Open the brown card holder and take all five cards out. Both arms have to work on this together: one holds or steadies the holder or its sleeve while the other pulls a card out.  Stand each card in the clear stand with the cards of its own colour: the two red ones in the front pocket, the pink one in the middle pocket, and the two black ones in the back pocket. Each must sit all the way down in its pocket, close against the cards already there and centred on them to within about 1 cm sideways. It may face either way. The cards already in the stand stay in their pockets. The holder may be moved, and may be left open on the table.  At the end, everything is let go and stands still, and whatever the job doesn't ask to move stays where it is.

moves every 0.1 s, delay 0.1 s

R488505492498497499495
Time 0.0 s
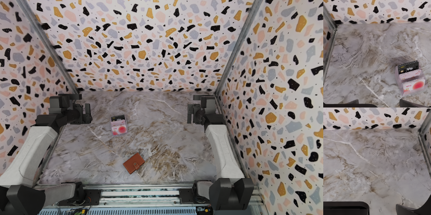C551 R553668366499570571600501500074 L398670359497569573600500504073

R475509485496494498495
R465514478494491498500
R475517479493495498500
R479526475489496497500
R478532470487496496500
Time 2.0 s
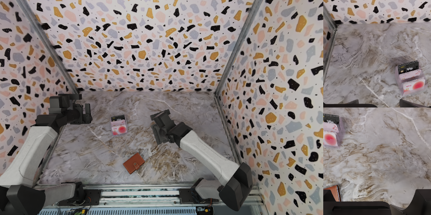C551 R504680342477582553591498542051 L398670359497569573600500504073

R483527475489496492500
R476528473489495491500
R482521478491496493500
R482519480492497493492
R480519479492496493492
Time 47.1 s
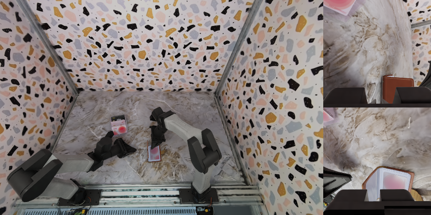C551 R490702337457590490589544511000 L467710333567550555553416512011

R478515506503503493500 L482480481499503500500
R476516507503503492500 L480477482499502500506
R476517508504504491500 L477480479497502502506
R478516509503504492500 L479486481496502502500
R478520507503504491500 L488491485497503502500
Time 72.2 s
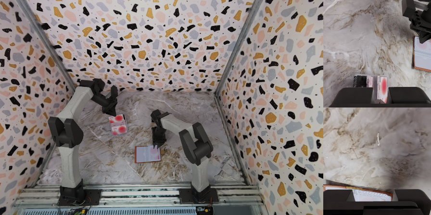C551 R496716344475597494596526507020 L429688380560580504532481407000

R502504499501497500500 L497523488490502500500
R502505499501497500500 L498524488490502500500
R502505499501497500500 L498522487490501500500
R502505499501497500500 L498519488491501500500
R502505499501497500500 L498516489492501500500
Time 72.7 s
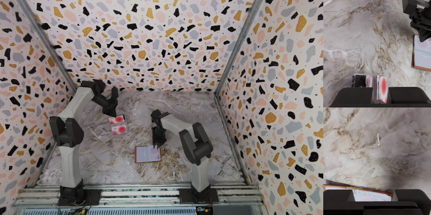C551 R496716344475597494596526507020 L429690379560580502531478407000

R502504499501497500500 L498515490493501500500
R503505499501497500500 L498515490493501500500
R502505499501497500500 L498515490493501500500
R502505499501497500500 L498514491493501500500
R502504499501497500500 L498514491493501500500
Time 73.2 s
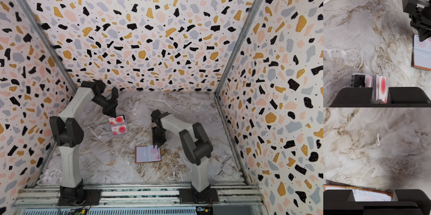C551 R496716344475597494596526507020 L429691379560580501531478408000

R502505499501497500500 L498512492494501500500
R502505499501497500500 L498511492494501499500
R502504499501497500500 L498510492494501499500
R502504499501497500500 L498510492494501500500
R502505499501497500500 L499510491494501499500
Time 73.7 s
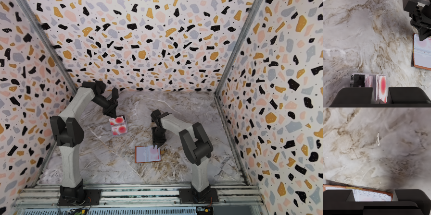C551 R496716344475597494596526507020 L429692379560580500531477408000

R502505499501497500500 L499509492494501499500
R502504499501497500500 L498509492494501499500
R502505499501497500500 L498509492494501499500
R503505499501497500500 L498508492495500499500
R502505499501497500500 L499507492495500499500
R502504499501497500500 L499507492495500499500
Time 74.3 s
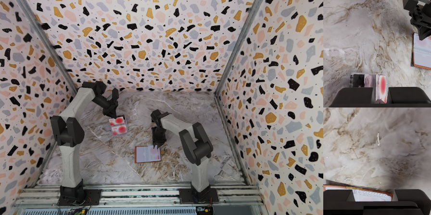C551 R496716344475597494596526507020 L429693379560580499530476408000

R503504499501497500500 L499505494496500499500
R502504499501497500500 L499505494496500499500
R502505499501497500500 L499505494496500499500
R502504499501497500500 L499505494496500499500
R502504499501497500500 L499505494496500499500
R502504499501497500500 L499505494496500499500
R503505499501497500500 L500504494496501499500
R503505499501497500500 L500503495
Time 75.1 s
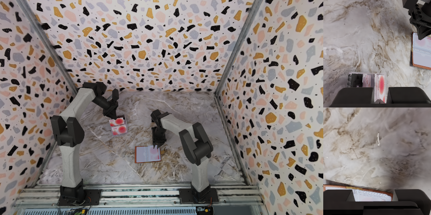C551 R496716344475597494596526507020 L429693378560580497530474408000

R503505499501497500500 L501503497
R502505499501497500500 L500502498
R502505499501497500500
R503505499501497500500
R503504499501497500500
R502505499501497500500
R503503499501497500500
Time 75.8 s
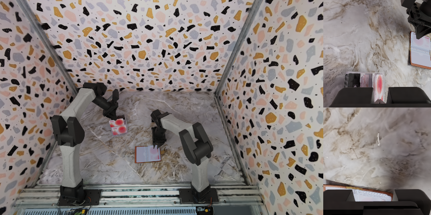C551 R496716344475597494596526507020 L429694376560580495529472409000

R503503499501497500500
R503503499501497500500
R503503499501497500500 L501498502
R499497499501497503500 L500498502
R495495499500497507500 L500498502
R491494499500497509500 L500498502
